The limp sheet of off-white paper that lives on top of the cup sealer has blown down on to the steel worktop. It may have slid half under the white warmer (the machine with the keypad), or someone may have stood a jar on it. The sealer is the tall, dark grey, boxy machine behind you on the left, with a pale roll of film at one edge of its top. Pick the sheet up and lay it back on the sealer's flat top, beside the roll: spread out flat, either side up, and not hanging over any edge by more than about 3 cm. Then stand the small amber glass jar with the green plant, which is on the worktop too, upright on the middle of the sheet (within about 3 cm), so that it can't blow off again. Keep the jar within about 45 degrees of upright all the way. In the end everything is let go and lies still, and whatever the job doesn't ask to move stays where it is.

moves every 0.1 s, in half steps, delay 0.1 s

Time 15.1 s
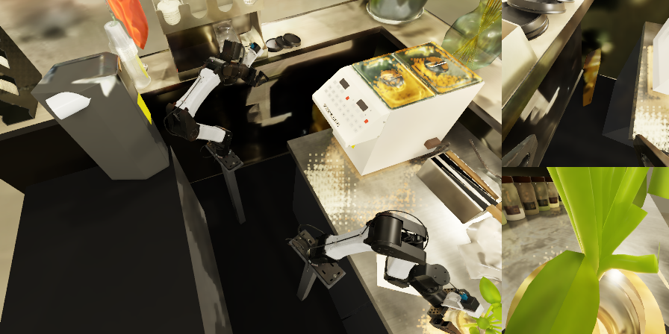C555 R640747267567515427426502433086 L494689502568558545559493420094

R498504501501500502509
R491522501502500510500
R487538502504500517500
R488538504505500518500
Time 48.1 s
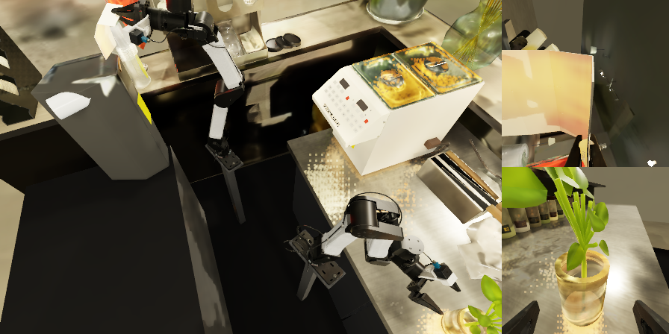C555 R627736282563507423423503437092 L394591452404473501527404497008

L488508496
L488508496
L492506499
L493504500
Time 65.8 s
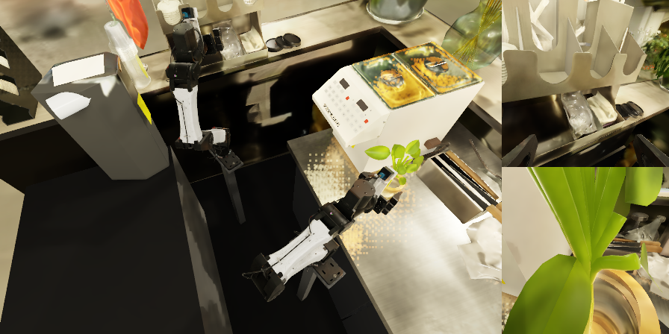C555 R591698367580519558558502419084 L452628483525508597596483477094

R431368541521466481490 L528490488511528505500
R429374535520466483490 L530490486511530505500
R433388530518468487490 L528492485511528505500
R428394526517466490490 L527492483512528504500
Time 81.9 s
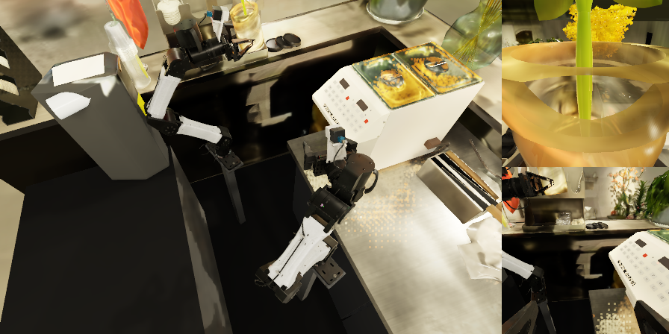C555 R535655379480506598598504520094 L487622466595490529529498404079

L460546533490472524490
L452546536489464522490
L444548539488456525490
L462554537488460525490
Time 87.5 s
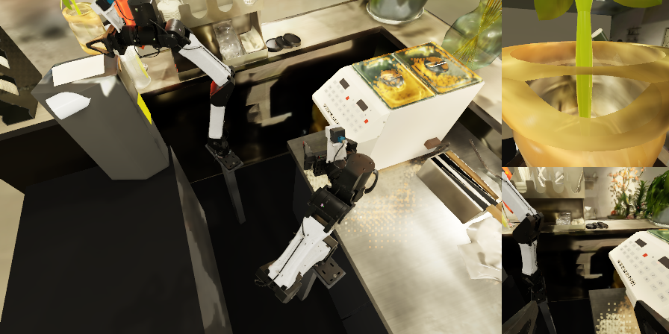C555 R535656379480506598598504520094 L369607449400497502502497600079

L451544486500496486490
L452544485500496486490
L454544486500496486490
L461542490501498487490
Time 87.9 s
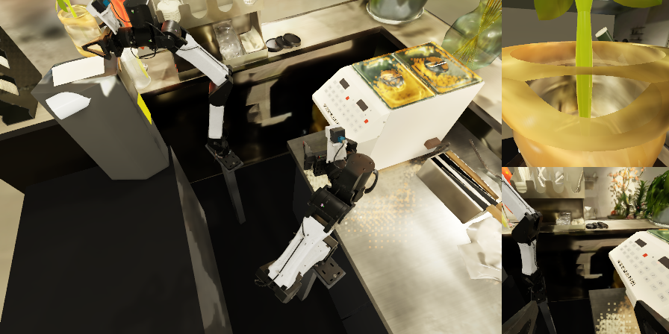C555 R535656379480506598598504520094 L366608447400498500500497600079

L469538495499498488490
L474536494500498490490
L475538496499500488490
L475540496501500487490
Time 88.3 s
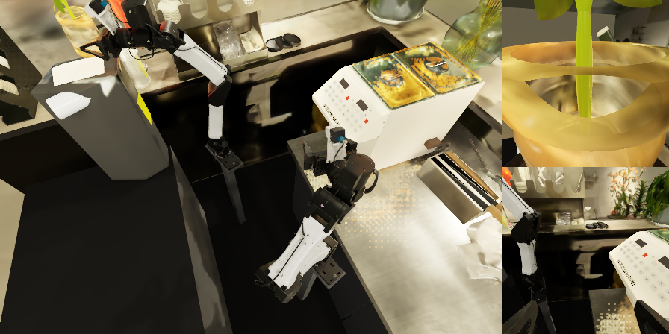C555 R535656379480506598598504520094 L365608447400498500500497600079

L479536495501500487490
L486526498500500490490
L493516500500500493490
L494514502
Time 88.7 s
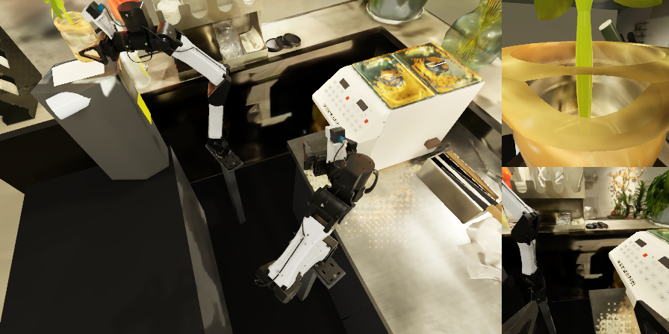C555 R535656379480506598598504520094 L363611446400501499499497600079

L496514501
L496514501
L498508501
hold
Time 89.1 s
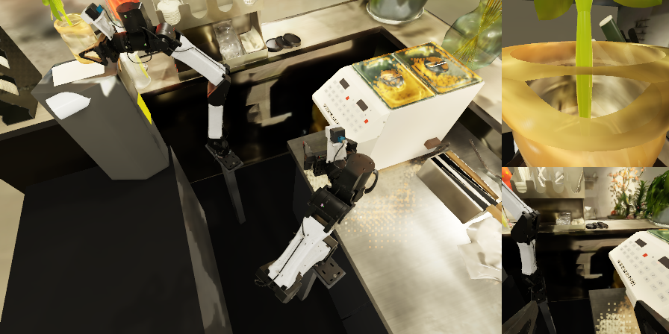C555 R535656379480506598598504520094 L362613446400503499499497600079

hold
L503496500
L504494502
L504492502
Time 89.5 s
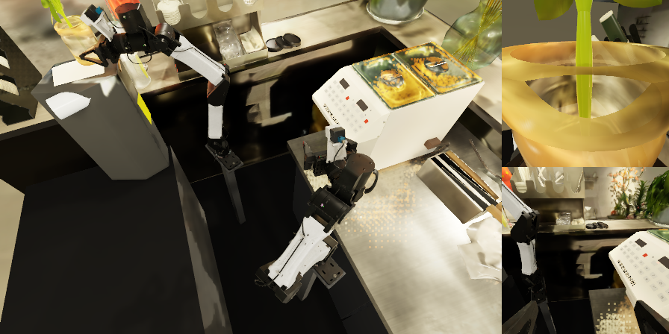C555 R535656379480506598598504520094 L362614446400505499499497600079

L504492502
L504492499
L504492499
L503492500
L490492500
L476492500
L447492498
L422492496
L419494496
L423498495
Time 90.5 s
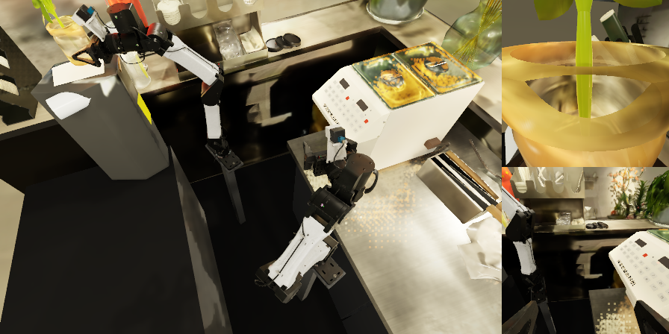C555 R535656379480506598598504520094 L352614446400506499499497600079

L439498497500500507490
L459488497500500510490
L477486499500500514490
L487494499500500514490
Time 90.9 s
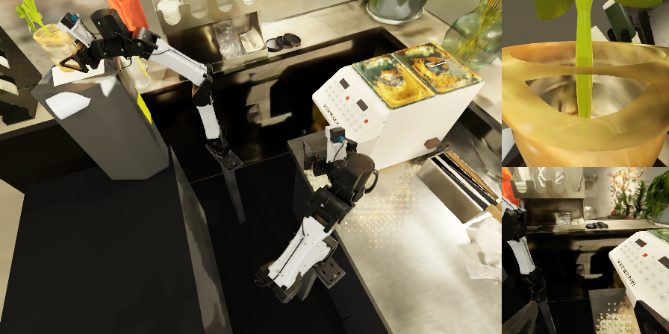C555 R535656379480506598598504520094 L343618445400508499499497600079

L493504500501500512490
L506504501500500510490
L517488500499500513490
L522486499499500513490
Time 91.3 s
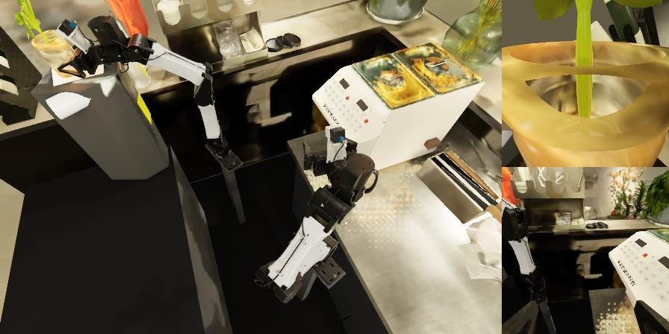C555 R535656379480506598598504520094 L340622445400508499499497600079

L520492501500500510490
L517492503500500507490
L516496501500500507490
L516500501
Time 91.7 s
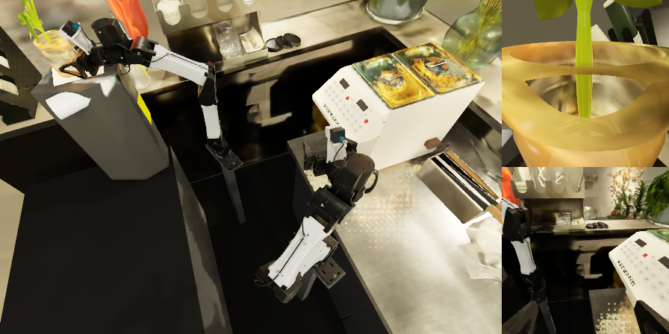C555 R535656379480506598598504520094 L340623445400505499499497600079

L514500500
L514498500
L514500500
L513500501
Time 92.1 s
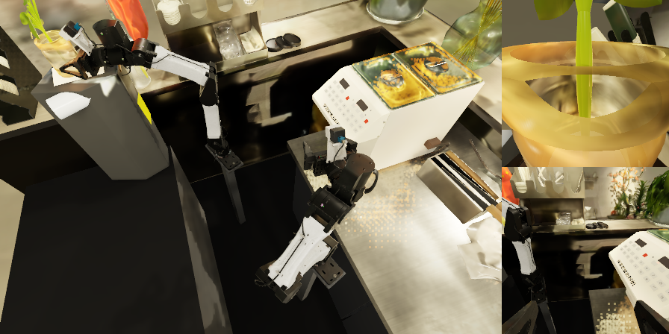C555 R535656379480506598598504520094 L340623445400504499499497600079

L513500501
L513498501
L513500501
L510500500
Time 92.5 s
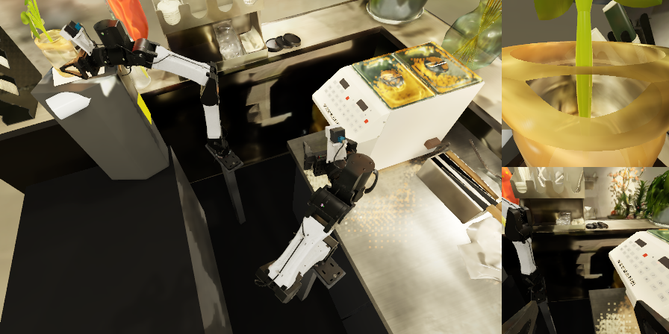C555 R535656379480506598598504520094 L341622445400503499499498600079

L504502499
L502502499
hold
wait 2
L500500500502500499516
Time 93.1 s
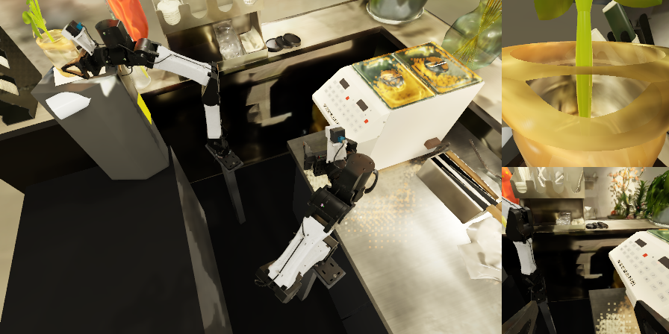C555 R535656379480506598598504520094 L342622445400503499499498600079

L500500500500500500516
L500500500500500500515
L492530499501500487500
L470564499502500474500
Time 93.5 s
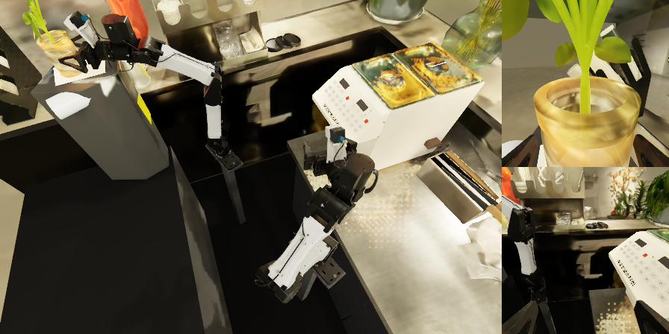C555 R535656379480506598598504520094 L348611445401488499499498600094

L457584498501500467500
L467582499503500469500
L490566500500500473500
L528544502501500480500
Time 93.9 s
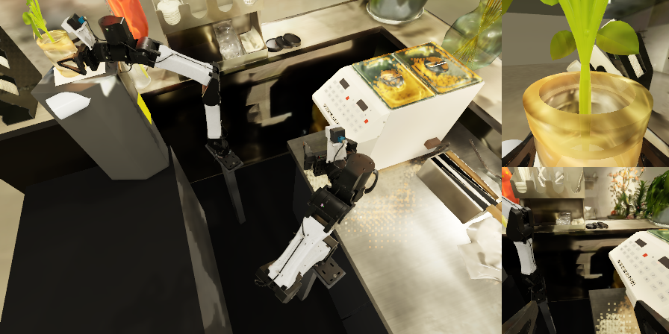C555 R535656379480506598598504520094 L343617445400496499499498600094

L554528504501500484500
L580518502501500487500
L594510505500500490500
L598514504500500490500
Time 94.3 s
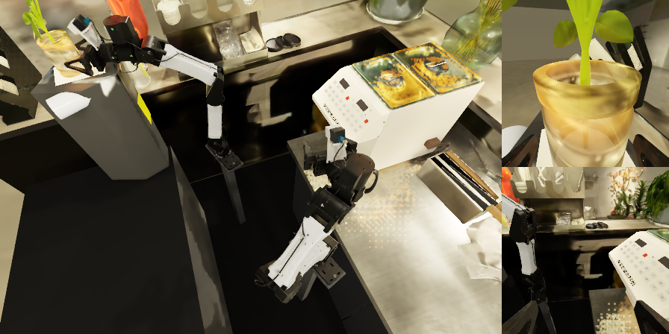C555 R535656379480506598598504520094 L352616446400497499499498600094

L592522506501500487500
L568532503501500484500
L556538502502500482500
L543542502501500480500
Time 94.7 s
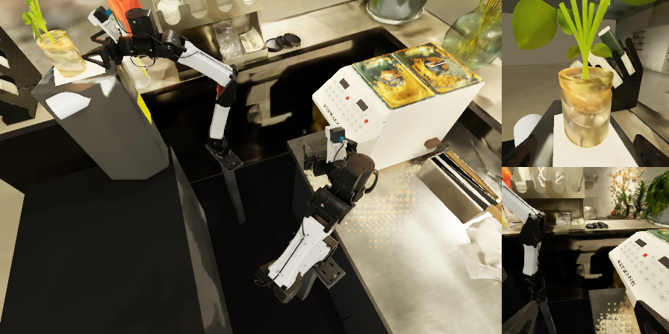C555 R535656379480506598598504520094 L367613446400494499499498600094

L538542502501500480500
L536536502500500483500
L536530502501500487500
L533526501502500489500
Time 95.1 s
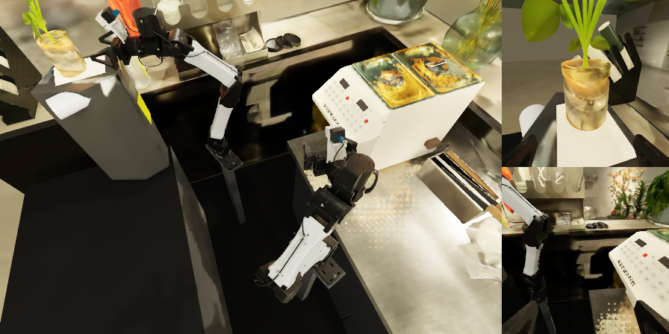C555 R535656379480506598598504520094 L371615447400498499499498600094

L528524502502500489500
L523526501501500487500
L520528501501500487500
L523524501501500487500
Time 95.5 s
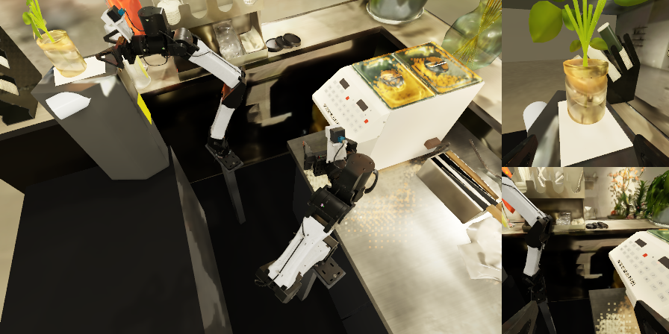C555 R535656379480506598598504520094 L374615447400498499499498600094

L524522503500500490500
L521520502500500490500
L517520500500500490500
L510522500500500490500
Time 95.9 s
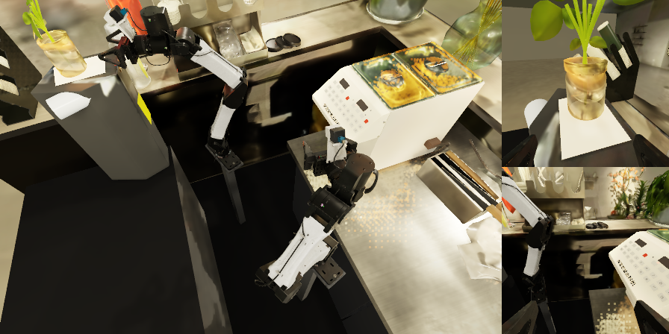C555 R535656379480506598598504520094 L377614447400498499499498600094

L508520501500500490500
L508520501501500492500
L507522500500500490500
L507518500500500493500
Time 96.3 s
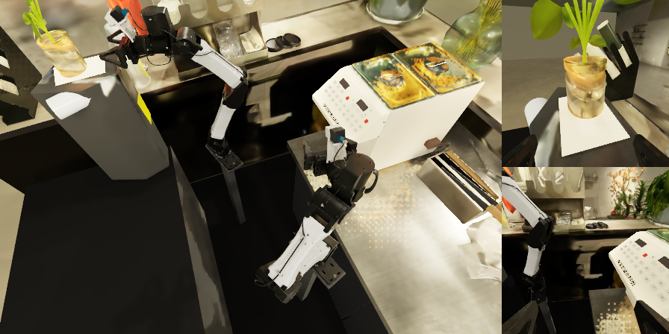C555 R535656379480506598598504520094 L377615447400500499499498600094

L504514499
L503508500
L500504500
L496506501
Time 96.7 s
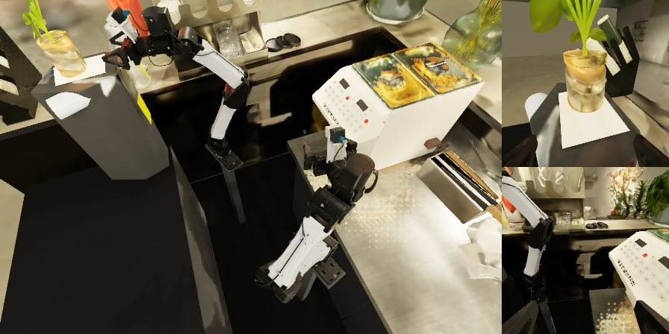C555 R535656379480506598598504520094 L378616447400501499499498600094

L494504499
L496504498
hold
hold
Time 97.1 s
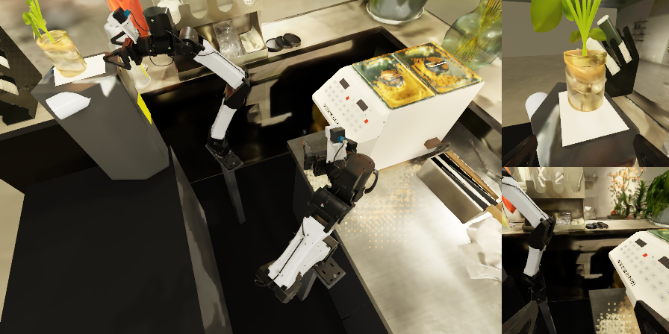C555 R535656379480506598598504520094 L379617447400502499499498600094

hold
L500496500
L500496500
L500496500
L500496500
L500496500
L500496500
L500496500
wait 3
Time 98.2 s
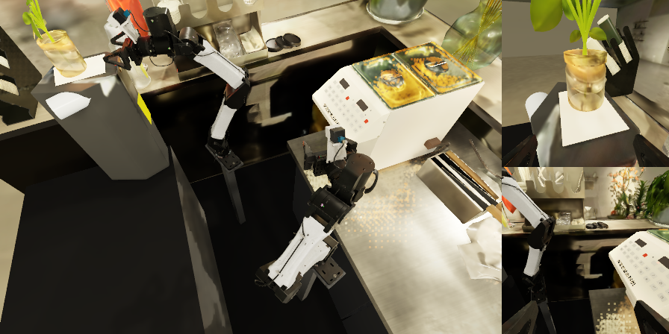C555 R535656379480506598598504520094 L379617447400501499499498600094

hold
hold
hold
hold
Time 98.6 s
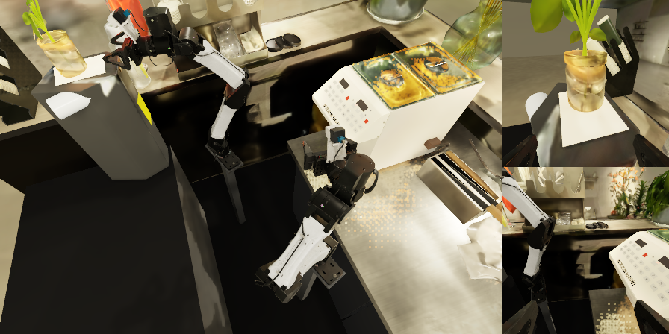C555 R535656379480506598598504520094 L379617447400501499499498600094

done
